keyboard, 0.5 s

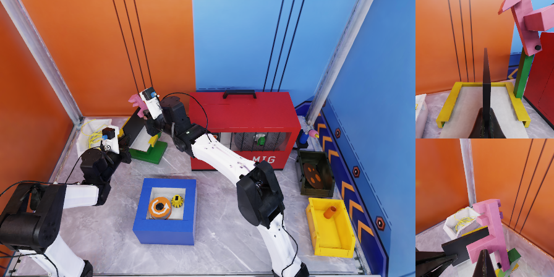R -209 577 607, -72 23 66, 68 0 74, 0. L -293 679 585, 28 3 96, 96 -1 -28, 6. Camera 873, 0 76 65, 100 0 0

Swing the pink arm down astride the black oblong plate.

R> a1 r1 s1 L> x6
